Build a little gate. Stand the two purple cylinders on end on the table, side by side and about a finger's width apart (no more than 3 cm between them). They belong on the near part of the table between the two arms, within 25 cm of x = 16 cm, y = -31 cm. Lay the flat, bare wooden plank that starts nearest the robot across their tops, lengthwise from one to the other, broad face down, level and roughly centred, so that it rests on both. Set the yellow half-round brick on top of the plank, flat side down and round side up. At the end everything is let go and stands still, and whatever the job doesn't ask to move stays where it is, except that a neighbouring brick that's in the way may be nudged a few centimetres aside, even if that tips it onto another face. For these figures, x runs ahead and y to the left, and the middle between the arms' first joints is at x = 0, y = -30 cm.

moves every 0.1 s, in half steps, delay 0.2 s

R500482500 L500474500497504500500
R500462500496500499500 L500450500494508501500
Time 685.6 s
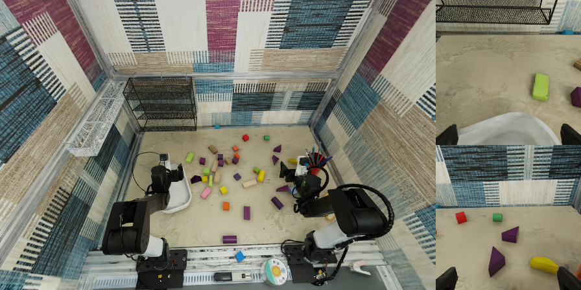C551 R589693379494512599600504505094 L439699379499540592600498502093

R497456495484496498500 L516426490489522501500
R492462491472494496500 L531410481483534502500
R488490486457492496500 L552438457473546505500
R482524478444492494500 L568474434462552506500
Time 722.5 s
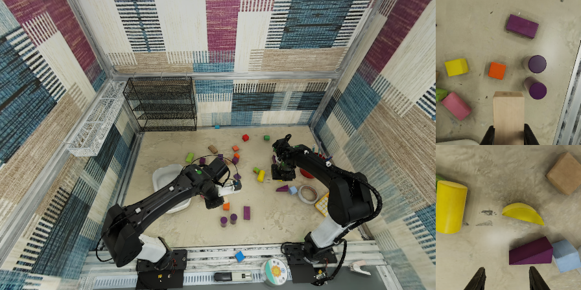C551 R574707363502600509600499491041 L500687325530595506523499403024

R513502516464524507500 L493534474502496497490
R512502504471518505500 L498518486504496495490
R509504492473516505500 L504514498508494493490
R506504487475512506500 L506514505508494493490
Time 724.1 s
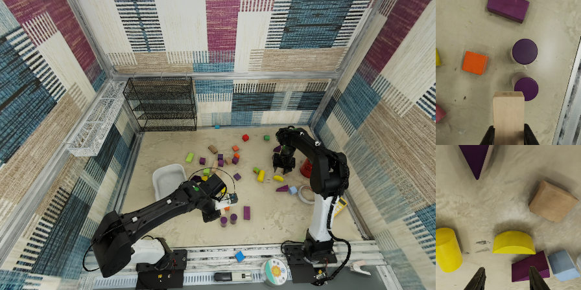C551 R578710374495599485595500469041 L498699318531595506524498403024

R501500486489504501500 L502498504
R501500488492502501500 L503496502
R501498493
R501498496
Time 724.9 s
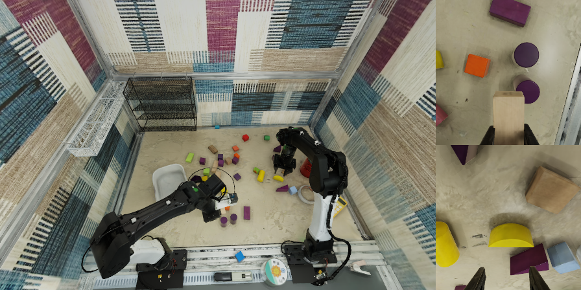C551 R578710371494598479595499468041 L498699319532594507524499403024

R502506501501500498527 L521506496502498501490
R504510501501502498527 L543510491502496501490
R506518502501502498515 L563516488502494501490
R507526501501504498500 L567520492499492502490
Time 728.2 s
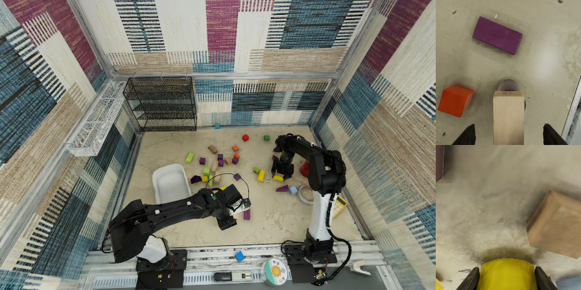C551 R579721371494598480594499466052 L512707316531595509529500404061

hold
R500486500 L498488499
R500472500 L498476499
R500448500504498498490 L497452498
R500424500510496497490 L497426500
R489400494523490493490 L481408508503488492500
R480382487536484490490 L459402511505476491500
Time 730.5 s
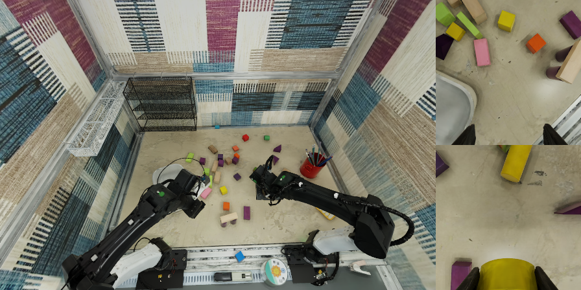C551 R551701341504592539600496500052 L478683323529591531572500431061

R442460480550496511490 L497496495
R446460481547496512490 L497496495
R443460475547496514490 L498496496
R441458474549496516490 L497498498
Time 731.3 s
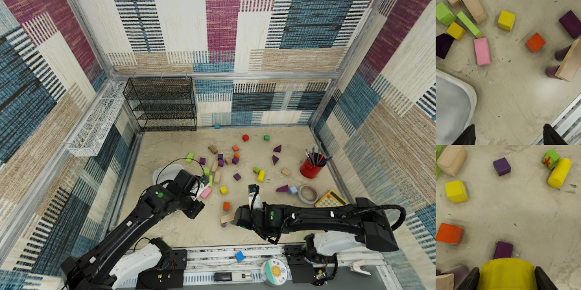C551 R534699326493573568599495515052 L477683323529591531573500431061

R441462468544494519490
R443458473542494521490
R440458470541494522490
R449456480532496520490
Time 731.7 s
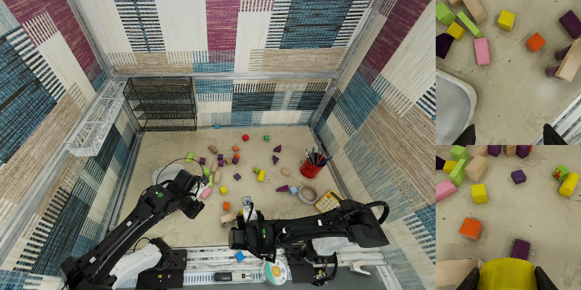C551 R527699319487561578598493521052 L477683323529591531573500431061

R453456486528498522490
R457460486525498523490
R458466482525496520490
R461470482522496517490
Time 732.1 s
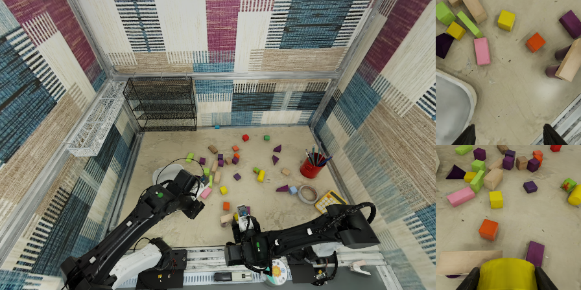C551 R521698315482550585597494524052 L477683323529591531573500431061

R463468486519496518490
R464466487518498519490
R466466488516498518490
R467470487518496516490
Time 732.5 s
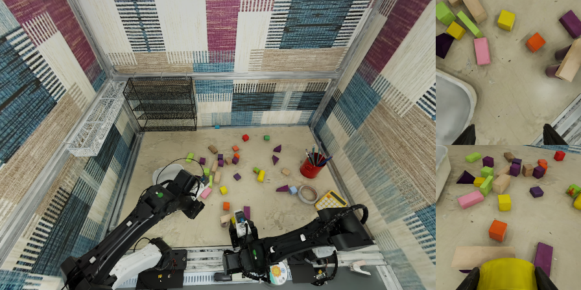C551 R518699312479544587596494527052 L477683323529591531573500431061

R470470486516496515490
R473468489513498516490
R479470494511498511490
R481470495510500513490
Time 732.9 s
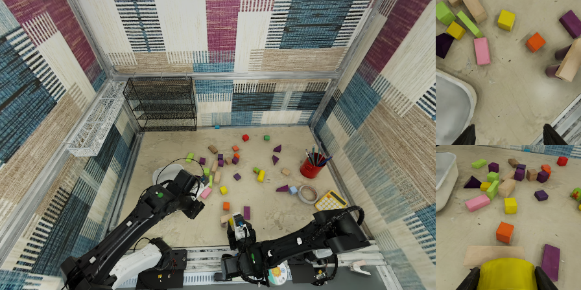C551 R516699311476540588596496528052 L477683323529591531573500431061

R482468496508500512490
R482470496510500510490
R482470496510500510490
R485474496508500509490
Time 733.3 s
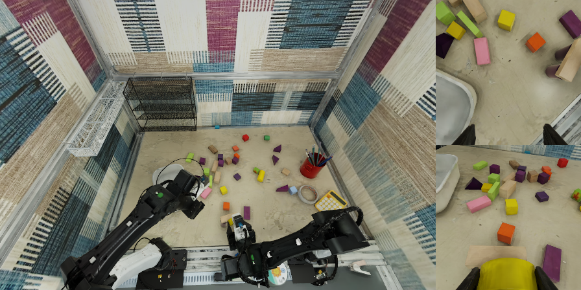C551 R515698311476539589596496528052 L477683323529591531573500431061

R492484497505500507490
R498494499
hold
hold
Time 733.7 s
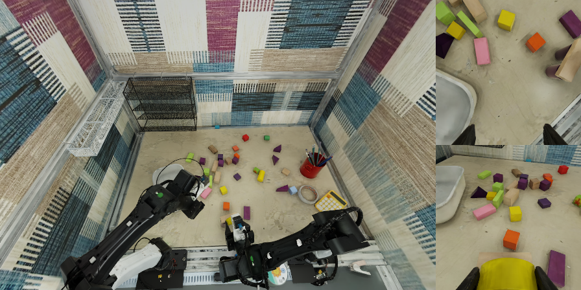C551 R513695310474534590596499528052 L477683323529591531573500431061

hold
hold
R493510515
R489518527
R487524536
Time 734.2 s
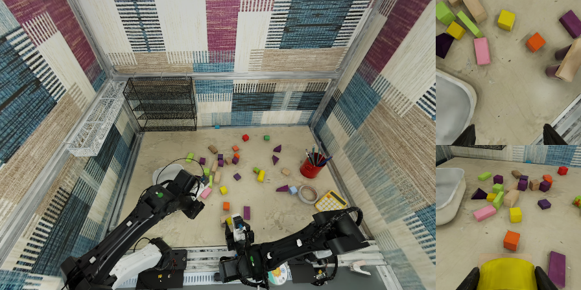C551 R513695310474534590596500528052 L477683323529591531573500431061

R490526538
R488524528
R489526517497498495490
R494530508495498493490
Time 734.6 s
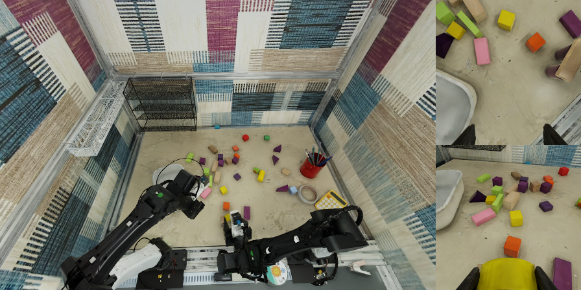C551 R512697314474532591596501527052 L477683323529591531573500431061

R498534506495498493490
R501534506495498493490
R502536507495498493490
R503532505495498493490
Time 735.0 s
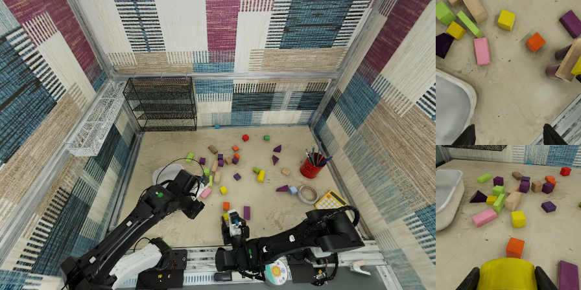C551 R510698315474532591596501527052 L477683323529591531573500431061

R503526505495498493490
R503520505494498495490
R506520505494498495490
R506520505495498493490
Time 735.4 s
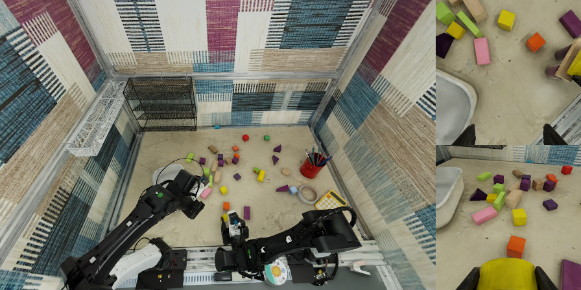C551 R510700316474531591596501527052 L477683323529591531573500431061

R506520505495498493490
R505516504495498493490
R502510501
R500506500
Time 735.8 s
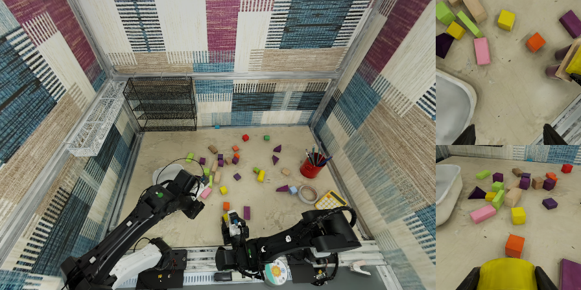C551 R510702316474533591596500527052 L477683323529591531573500431061

hold
hold
hold
hold
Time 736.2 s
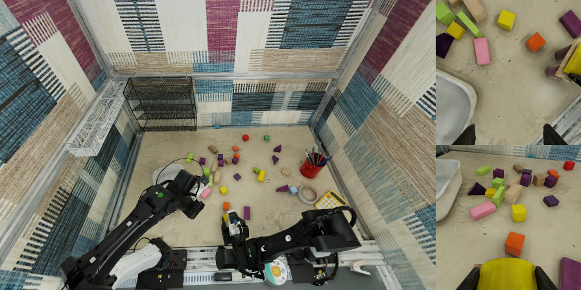C551 R510703316474535590596499528052 L477683323529591531573500431061

hold
R502500501502500501540
R502500501502500501540
R500500500500500500536
R498496499500500503505
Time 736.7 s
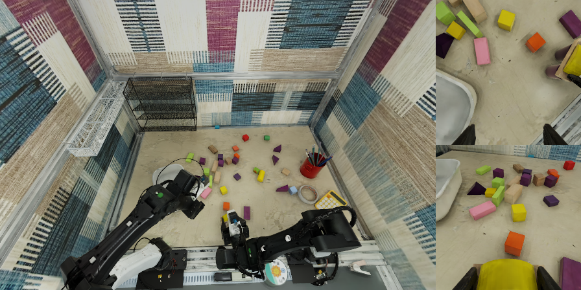C551 R510703316474535590596498528072 L477683323529591531573500431061

R498496499
R498496499
R500496500
hold
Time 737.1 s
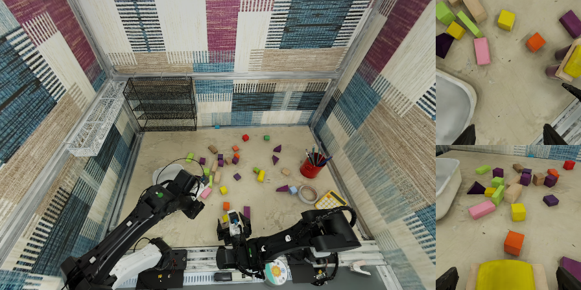C551 R511703316474535590596498528092 L477683323529591531573500431061

R500486497
R501476496
R502456494
R502434494
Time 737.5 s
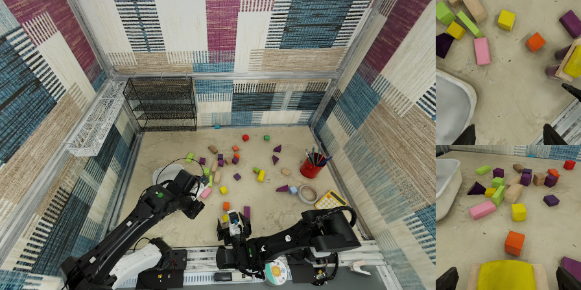C551 R511703316474535590596498528092 L477683323529591531573500431061

R513412487
R526402483
R555412479
R576426481
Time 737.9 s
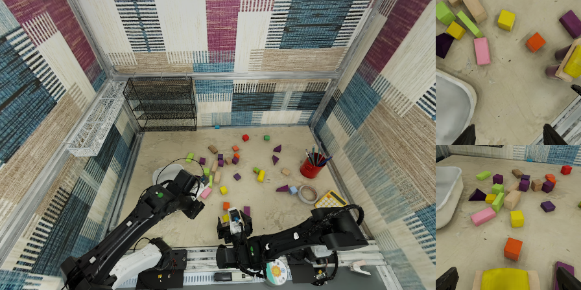C551 R511695316474535590596500528092 L477683323529591531573500431061

R563452488504504495500
R542472495505504494500
R523486500505504494500
R510486500
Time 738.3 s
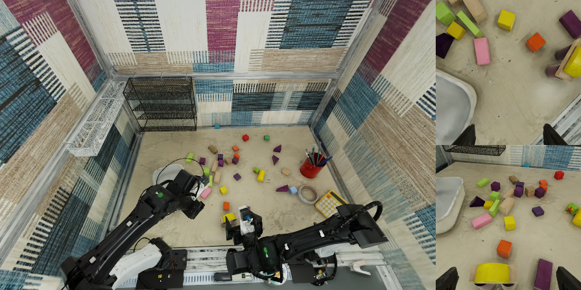C551 R519686313473536589596502529092 L477683323529591531573500431061

R504484498
R501484498
R500486497
R498490499
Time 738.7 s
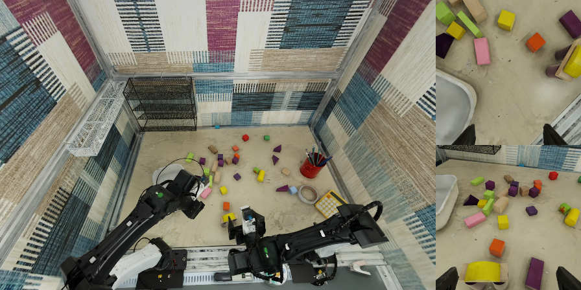C551 R521686313475536590596499527092 L477683323529591531573500431061

R500494500
hold
hold
hold
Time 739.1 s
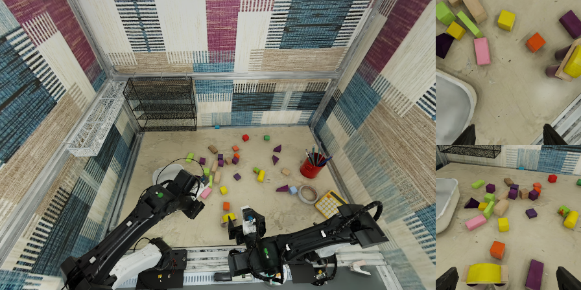C551 R521684313475534590596499527092 L477683323529591531573500431061

hold
hold
hold
hold
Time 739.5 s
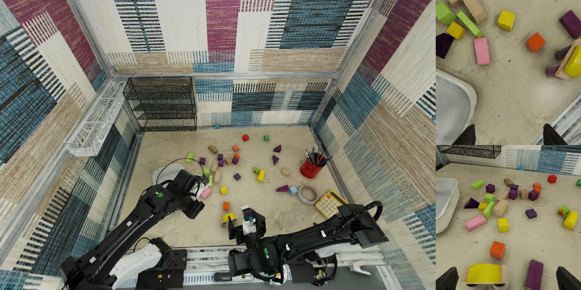C551 R521684313475534591596499527092 L477683323529591531573500431061

hold
hold
hold
hold
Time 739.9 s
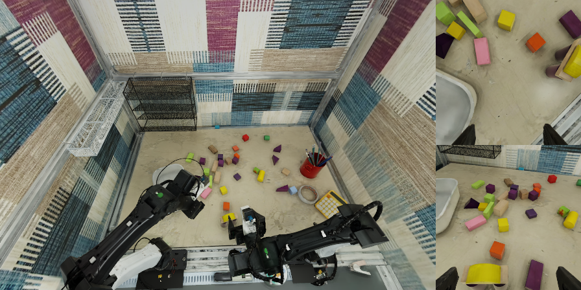C551 R521684313475534591596499527092 L477683323529591531573500431061

hold
hold
hold
hold
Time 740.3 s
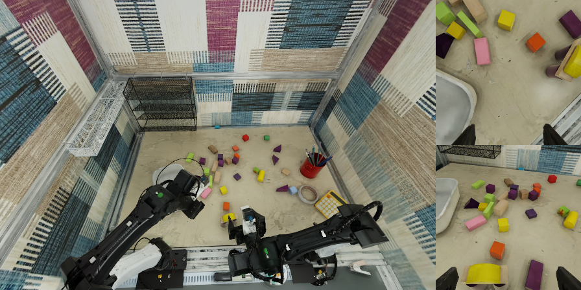C551 R521684313475534591596499527092 L477683323529591531573500431061

done
